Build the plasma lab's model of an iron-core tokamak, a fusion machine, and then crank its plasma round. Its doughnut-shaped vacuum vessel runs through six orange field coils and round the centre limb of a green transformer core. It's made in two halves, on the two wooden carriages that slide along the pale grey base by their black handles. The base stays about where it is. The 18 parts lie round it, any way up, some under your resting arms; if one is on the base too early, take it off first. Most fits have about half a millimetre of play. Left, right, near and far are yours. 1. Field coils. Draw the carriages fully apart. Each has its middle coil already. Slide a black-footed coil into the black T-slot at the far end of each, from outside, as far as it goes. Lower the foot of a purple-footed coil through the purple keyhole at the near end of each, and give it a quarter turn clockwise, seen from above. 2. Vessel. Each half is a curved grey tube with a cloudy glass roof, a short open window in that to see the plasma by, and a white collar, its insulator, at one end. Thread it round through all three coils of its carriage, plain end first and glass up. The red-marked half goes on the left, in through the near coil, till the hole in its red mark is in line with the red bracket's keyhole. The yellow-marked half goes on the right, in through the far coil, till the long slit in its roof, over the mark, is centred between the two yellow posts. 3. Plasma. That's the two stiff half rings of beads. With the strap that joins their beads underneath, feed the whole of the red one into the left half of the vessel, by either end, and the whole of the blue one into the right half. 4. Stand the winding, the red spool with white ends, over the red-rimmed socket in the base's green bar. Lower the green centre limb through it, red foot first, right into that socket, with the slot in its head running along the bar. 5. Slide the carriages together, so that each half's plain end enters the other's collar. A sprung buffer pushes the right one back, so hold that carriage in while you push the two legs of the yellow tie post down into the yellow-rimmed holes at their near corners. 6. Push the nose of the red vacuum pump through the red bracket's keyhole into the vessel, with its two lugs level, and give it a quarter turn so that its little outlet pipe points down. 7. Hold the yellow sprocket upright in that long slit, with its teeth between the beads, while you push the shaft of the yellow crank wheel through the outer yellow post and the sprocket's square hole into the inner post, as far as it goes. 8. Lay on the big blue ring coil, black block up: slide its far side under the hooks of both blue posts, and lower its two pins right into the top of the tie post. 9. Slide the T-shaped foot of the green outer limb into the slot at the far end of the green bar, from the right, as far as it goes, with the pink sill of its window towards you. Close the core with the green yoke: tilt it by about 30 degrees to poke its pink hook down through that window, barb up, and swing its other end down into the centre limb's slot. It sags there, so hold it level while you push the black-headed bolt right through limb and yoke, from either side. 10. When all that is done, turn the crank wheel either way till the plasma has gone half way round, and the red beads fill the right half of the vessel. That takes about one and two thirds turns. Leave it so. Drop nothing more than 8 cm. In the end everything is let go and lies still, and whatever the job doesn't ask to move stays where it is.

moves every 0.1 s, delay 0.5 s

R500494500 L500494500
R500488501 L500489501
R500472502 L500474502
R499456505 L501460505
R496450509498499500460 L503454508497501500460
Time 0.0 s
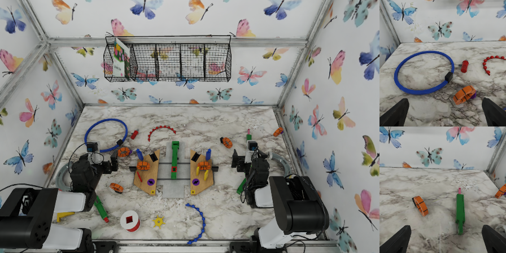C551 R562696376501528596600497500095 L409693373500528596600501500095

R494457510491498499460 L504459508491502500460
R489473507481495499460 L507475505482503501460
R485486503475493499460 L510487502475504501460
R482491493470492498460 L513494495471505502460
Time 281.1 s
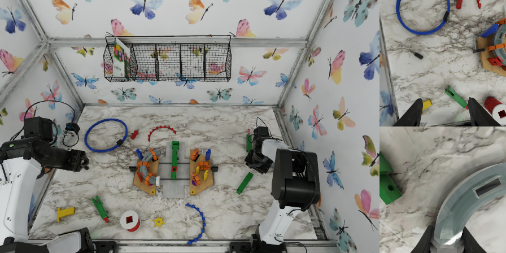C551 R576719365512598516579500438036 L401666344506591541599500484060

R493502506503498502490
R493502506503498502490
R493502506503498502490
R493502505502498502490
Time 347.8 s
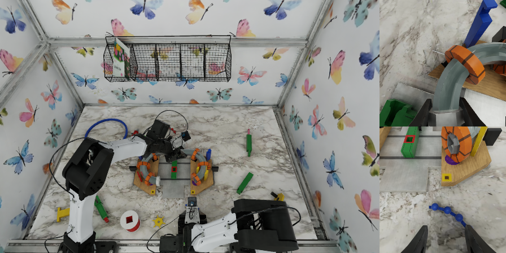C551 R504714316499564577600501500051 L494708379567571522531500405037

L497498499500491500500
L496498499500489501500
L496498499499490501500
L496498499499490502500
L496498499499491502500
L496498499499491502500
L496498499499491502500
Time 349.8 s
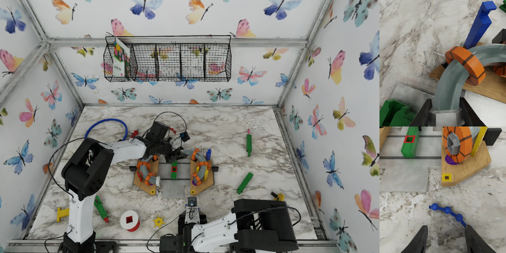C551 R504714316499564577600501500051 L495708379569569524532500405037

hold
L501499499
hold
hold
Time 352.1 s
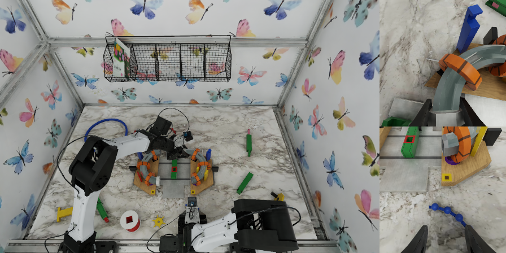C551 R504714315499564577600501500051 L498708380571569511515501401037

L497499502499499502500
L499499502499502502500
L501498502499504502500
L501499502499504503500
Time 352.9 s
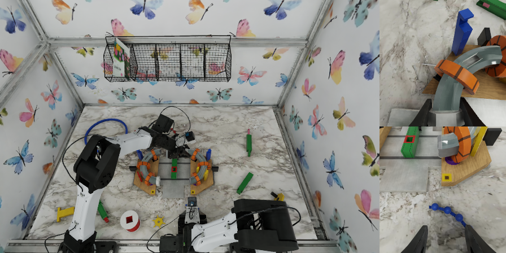C551 R504714315499564577600501500051 L500708380572569505507501400037

L496499503499496503500
L496500502499496503500
L496500502499496503500
L496499502499496503500
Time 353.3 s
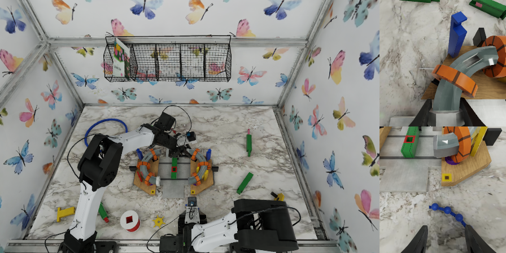C551 R504714315499564577600501500051 L501708380572569500500501400037

L497500502499496503500
L497500502499496503500
L497500502499497503500
L497500503500497502500
L497500503500497502500
L497500503500497502500
L497500503500497502500
L498500501500499501514
L499499500501500500512
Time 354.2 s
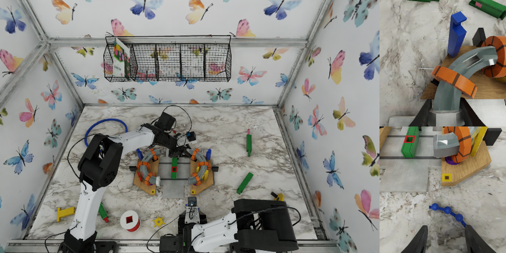C551 R504714315499564577600501500051 L501708380572569500500500400037

L499499500501501500507
L498500501
L498500501
L498500501
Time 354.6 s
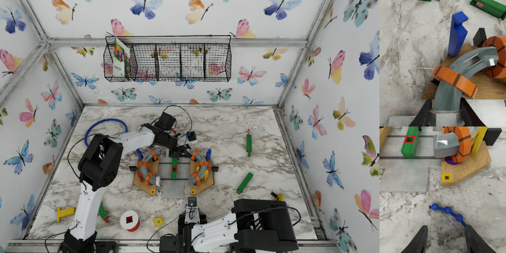C551 R504714315499564577600501500051 L501708379572570500502499400041

L498500501
L498500501
hold
hold
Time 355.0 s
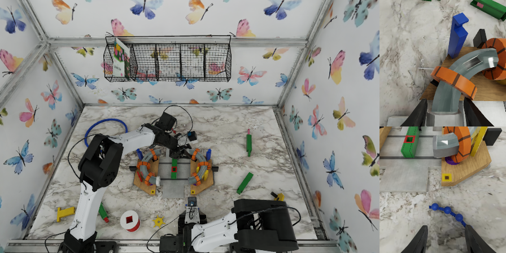C551 R504714315499564577600501500051 L502708379571570500502498400048

hold
hold
hold
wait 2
R500495505499500498500 L498499500
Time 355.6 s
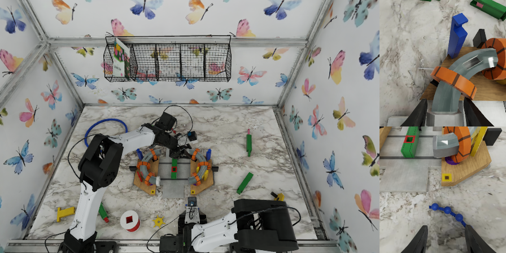C551 R504714315499564577600501500051 L502708379571570500501499400048

R501490510497501496500 L497498500
R503480518493503493500 L494495499
R507472525489504491500 L491492499
R510473523488503490500 L490491499
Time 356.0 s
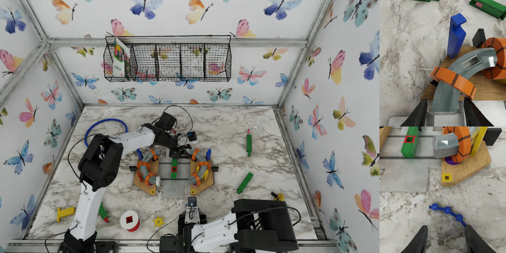C551 R504714315499564577600501500051 L502708379571570500501500400048

R516473520487501488500 L487489500
R521475517486499487500 L484489501
R524473518485499488500 L482488501500498503500
R519479512487499490500 L485492501500498503500
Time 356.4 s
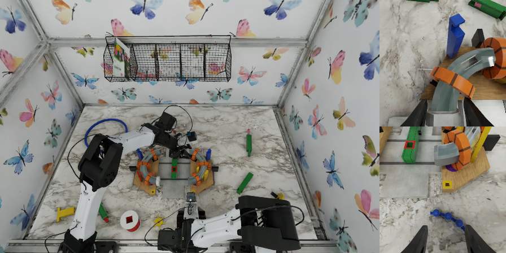C551 R503710319502566576600500498051 L502707379572570499500499400048

R527478515484498491500 L489486494499500505500
R536476520480498491500 L493479487499501507500
R543477523479498493500 L499480477499502510500
R541480520480496496500 L504485470501503512500
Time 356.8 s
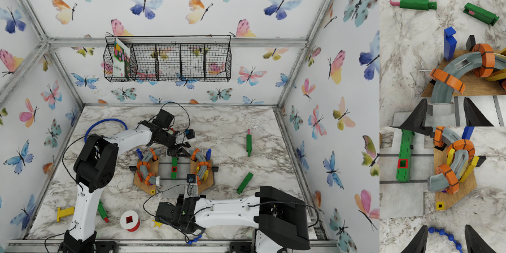C551 R507699328511573567599492492051 L499701378573568499498500400048

R537489513480492497500 L507494465501504514500
R523496505484491498500 L504505475500503513500
R522494506486491501500 L500512476501502515485
R524491507487491504500 L499514473502503516485
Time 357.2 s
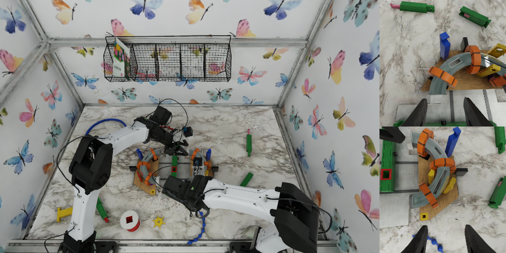C551 R515691335517580557598486490051 L498695376572569497497499400048

R530486511487492506500 L499514466503504518491
R522488509491493506500 L498512472503503515500
R520487506493490507500 L495514470503504516500
R522487504494489508500 L491517469503504517500
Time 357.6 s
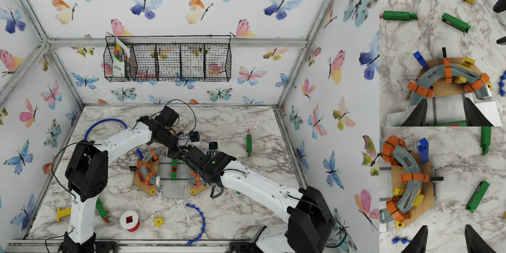C551 R528687341520588544598481493051 L503690365567574492489498401045

R530483507494490510500 L490519465504505519500
R521484506496491508500 L489517472504503517500
R518484504499488508500 L489515472505504517500
R519483501500487509500 L485515472506504517500
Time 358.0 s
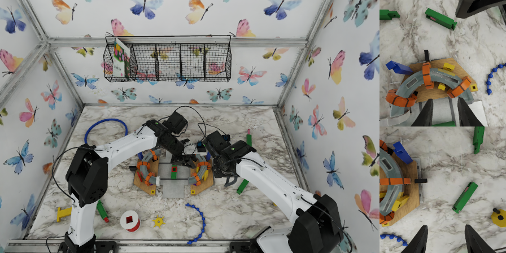C551 R539683344516593534599484498051 L506689353559580488481499402033

R528479501502488510500 L484516468506505519500
R520481503503489508500 L484515477505504516500
R516480501505487507500 L485520479506504516500
R516479499506486507500 L482527481507504516500
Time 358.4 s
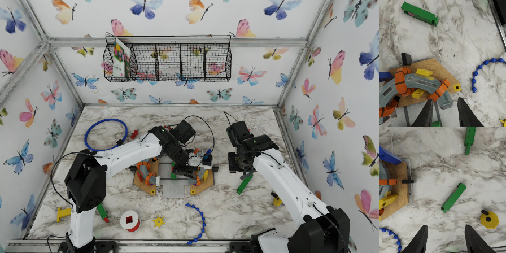C551 R550679346510595530599490500051 L507690343550586486475499403033

R522476499508488507500 L481530481507504516500
R517477500509489506500 L484532486507503513500
R506482501507488505500 L488531493506502510500
R500488502506489504500 L490530500506500508500
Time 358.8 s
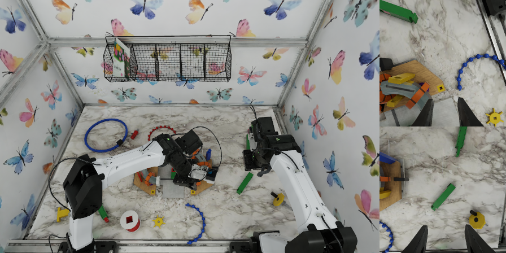C551 R560674346502595531600496506051 L506691331539591485466499406033

R499490503505491504500 L493526504507500507500
R498491503505494504500 L494521505506499506500
R497492504505495504500 L495521505505499505500
R495492505505496504500 L494522505504498506500
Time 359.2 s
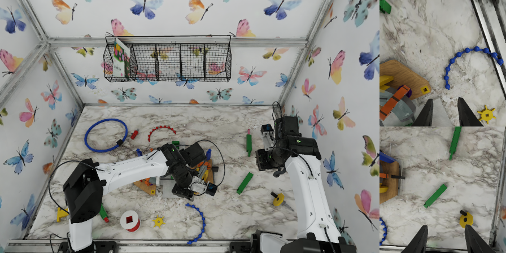C551 R569669344498593536600498509051 L503698325530594485462498408033

R495493505504497503500 L494524505504498506500
R495493505504498503500 L494525504504498506500
R495493505504498503500 L493525504503498507500
R496494505504498503500 L493526504503498507500
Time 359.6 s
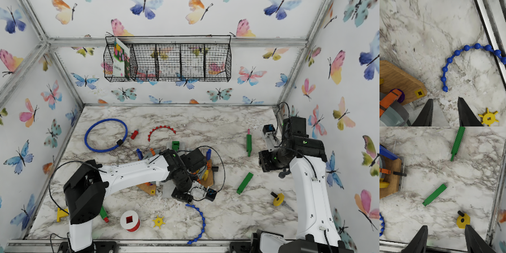C551 R570667344495593537599499516051 L503701324528595487460499408033

R498495504503499502500 L494526504503498507500
R499497504 L493526504503498507500
R500498504 L492525504502498508500
R501499503 L491524504502497508500
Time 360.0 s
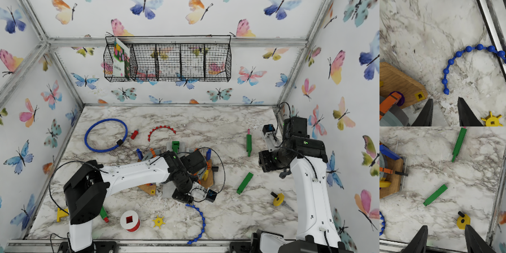C551 R570667344493592538599500517051 L503703323529595488460501408033

R501500502 L491523504502497508500
L491523504502497508500
L490523504502497508500
L491521503502498508500
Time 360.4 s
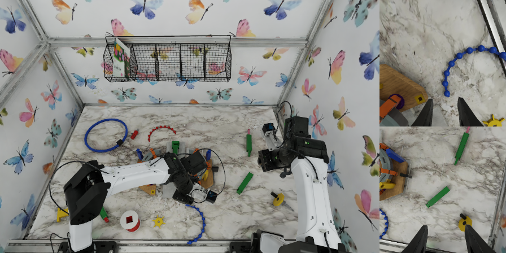C551 R569666344491591540598502518051 L504704323530595489459502409033

L494513503501498505500
L498504502
hold
hold
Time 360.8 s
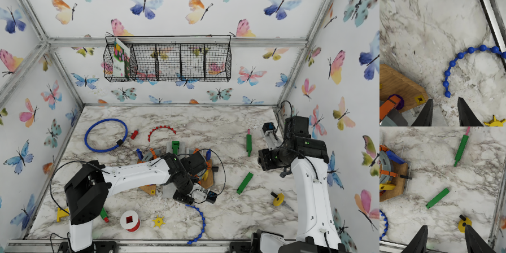C551 R569666345491591541598502518051 L503706324528595489460501408033

hold
hold
L501503499
L501506499499500500500
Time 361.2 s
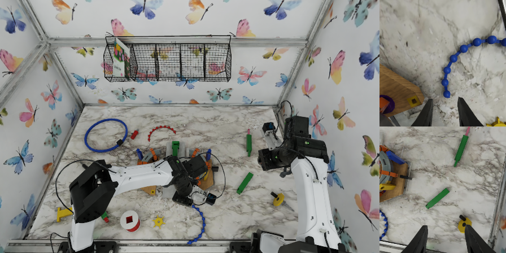C551 R569665345491591541598502518051 L502710324523597491462501408033

L503513498
L504517497498500501500
L504519496
L503514497
L504510498
L504508498
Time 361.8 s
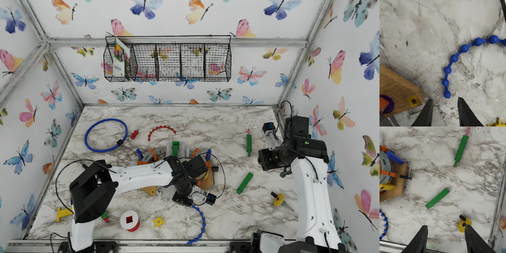C551 R569665345491591541598502518051 L502711325524597491462501407033

L504510498
L503512497
L502510497
L502509498
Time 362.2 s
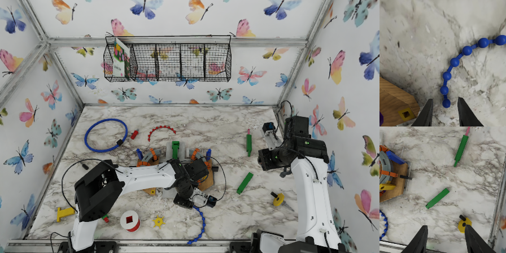C551 R569665345491591541598502518051 L502715324522597490462499407033

L503509498
L503507498
L501506497
L501504497
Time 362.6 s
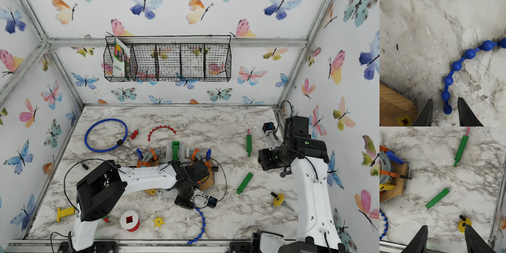C551 R569665345491591541598502518051 L503717324523597490462500407033

L500503498
L500503498
L500503498
L500503498
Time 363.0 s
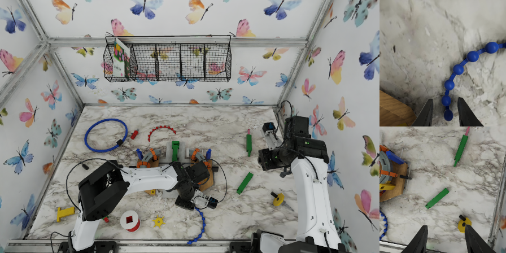C551 R569665345491591541598502518051 L504719324523597490462500407033

L500503498
L500502499
hold
hold
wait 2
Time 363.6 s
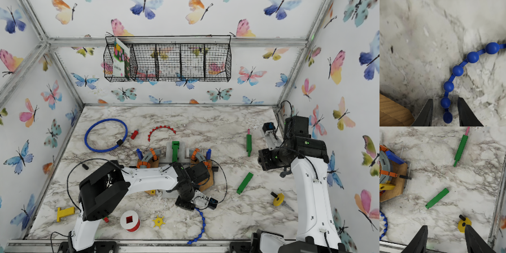C551 R569666345491591541598502518051 L504720323523597490462499407033

L501499500499500500467
L501499500500500500467
L500499500500500501487
L500499501500500500489
L500499501500500500489
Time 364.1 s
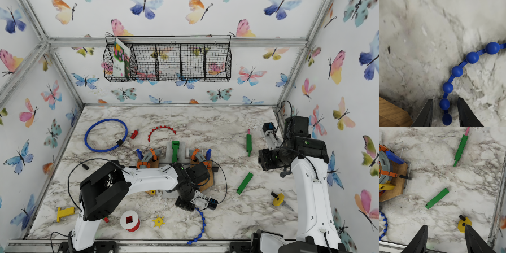C551 R569666345491591541598502518051 L504720323522597490462499407033

L501499501500500500489
hold
hold
hold
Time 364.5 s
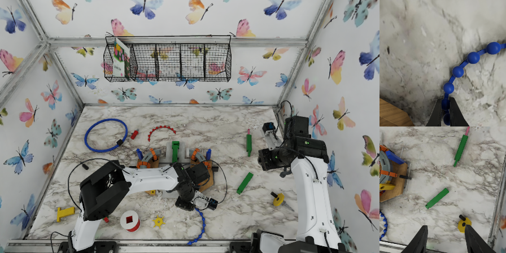C551 R569666345491591541598502518051 L504720323522597489462499408012

hold
R497503502500497501500 L501497500
R495507505501495502500 L501495500
R489514510502490504500 L500490500
R483521515504484505500 L500485500
R477526519506479507500 L499476501501497500490
R473527522508476508500 L498467503501494500490
R470525521511474509500 L494459506502488501490
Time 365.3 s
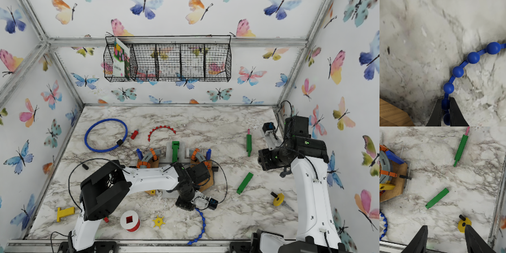C551 R569666345491591541598501519051 L504720323522597489462499408012

R469524520513473509500 L490452508503483501490
R467522517514473510500 L486448509504478502490
R466520516515472510500 L483448510505474502490
R465519513516472510500 L480451511505472503490
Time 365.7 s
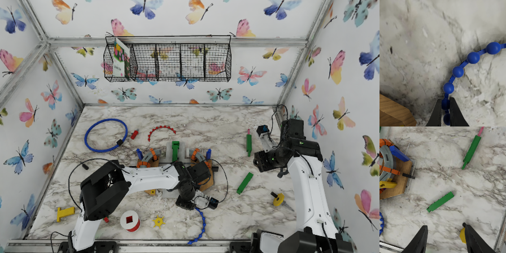C551 R565675349481590539594506533051 L504717323521597488463497407012

R464518509517472510500 L477453512505471503490
R464517505517473511500 L475454513505470503490
R465516502518473511500 L473454513506469502490
R466513500518475511500 L471453512506469501490
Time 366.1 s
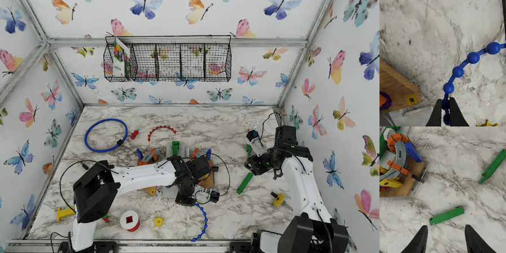C551 R560683352467586540586510550051 L503707324521597492476497403012

R468510498518476511500 L470453511506469501490
R473505498515480509500 L469453510506469500490
R477501498513484508500 L468455510507469500490
R483497498509488506500 L466457508507469500490
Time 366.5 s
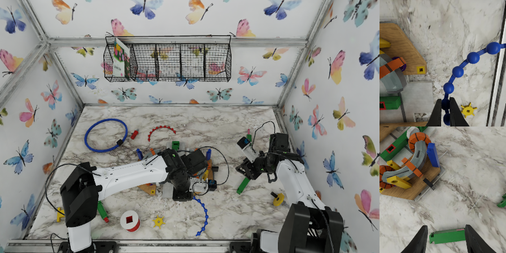C551 R552692354451578539571509570051 L498696325518598498501498400012

R486497497506492505500 L465457507507469500490
R489497497504494505500 L463457507507469499490
R490498496502495504500 L462457506508469498490
R490499494501496504500 L460459505508469498490
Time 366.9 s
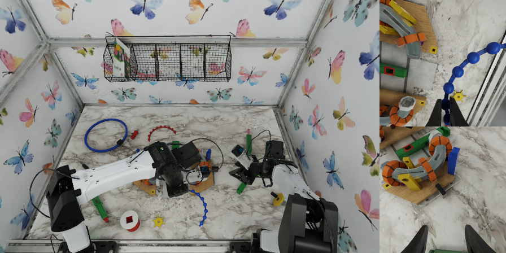C551 R545697354438568539556503583051 L490683326516598506532501405012

R490499494500496504500 L460459504508469498490
R492499495500497504500 L459461503508469497490
R495498497500498502500 L457462503508469497490
R498499498 L458466503508469497490
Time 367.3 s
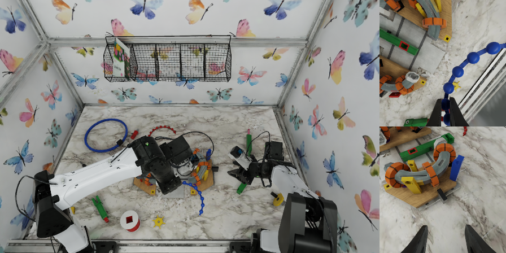C551 R544697354436566540553500585051 L482672327514598514556504417012

L461469504508469497490
L472481508507469497490
L481492512505469498490
L492504517503468498490
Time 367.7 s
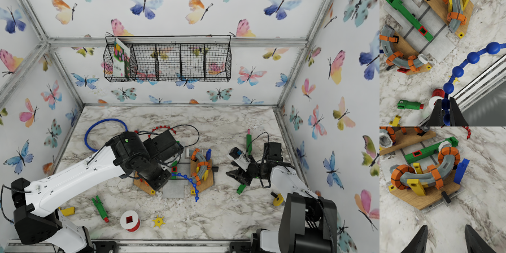C551 R542696353433564538550501586051 L474664326512597520574505433012

L500512521502468499490
L506519524502468499490
L509520526503469498490
L509519526504469497490
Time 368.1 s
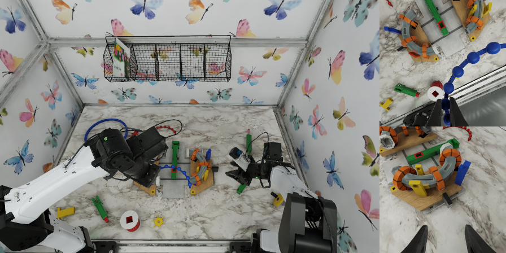C551 R541696353432563538550501587051 L466657325509596525589503455012

L508520526504469498490
L507523525504469499490
L506525525504469499490
L505525525505469499490
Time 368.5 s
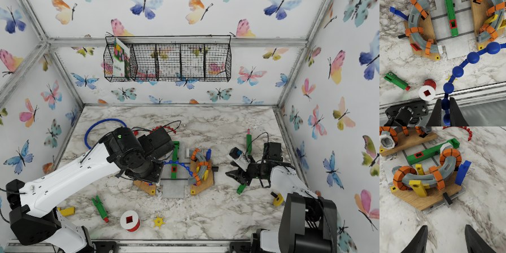C551 R541696353432563538550501587051 L469664329501598522599503484012

L504525524505468499490
L502528523505469500490
L501529522505469501490
L499530522506469502490
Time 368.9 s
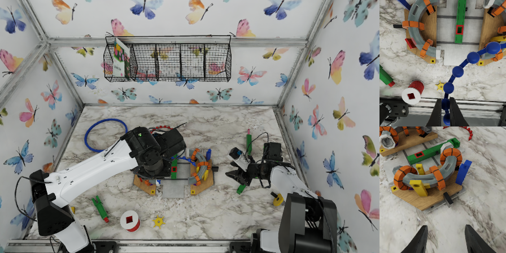C551 R541696353432563537550502587051 L473671333496598519600502508012

L497531521506469503490
L496532520506469503490
L494533519506469503490
L493531518506471503490
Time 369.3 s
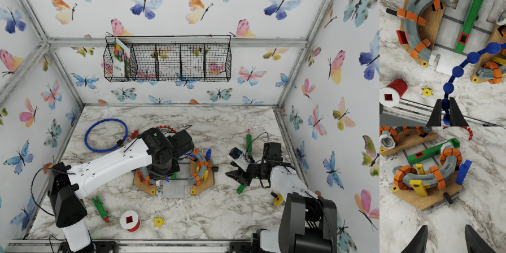C551 R541696353432563537550502587051 L477681338492598517592501539012

L492529516506473504490
L492522513506480504490
L491516511506485504490
L490513509505490504490
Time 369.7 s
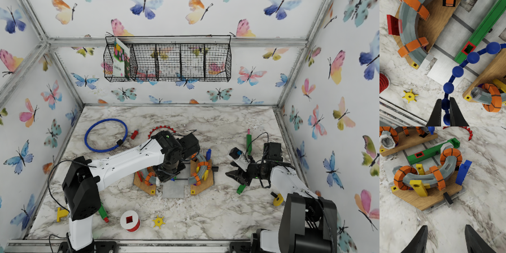C551 R541696353432563538550501587051 L480692342487598514578501563012

L489513508505494504490
L489516507504496505490
L490517506504497505490
L491514507504498505490
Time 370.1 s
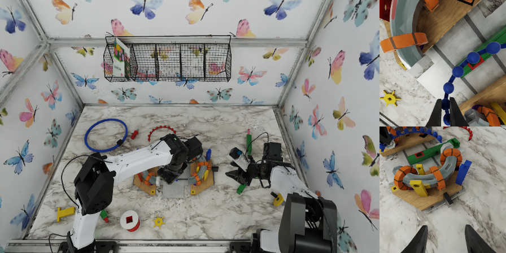C551 R541696353432563538550501587051 L481700344484598512565501576012

L493510506504498505490
L495507506504499505490
L497505505504499505490
L497503506504499504490
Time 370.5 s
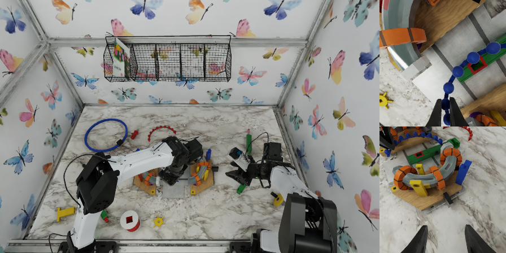C551 R542696353433564538550501587051 L482704345484598512560500580012

L499499506504499504490
L500497506504499503490
L499496505504500504490
L495497503504500504490
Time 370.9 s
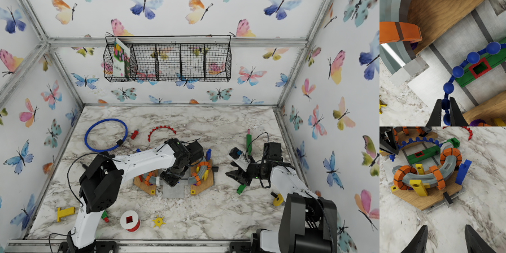C551 R542696353433564538550501587051 L482707345483598511559501581012

L492498502503500505490
L491498502503500505490
L491498502503500505490
L491498502503500505490
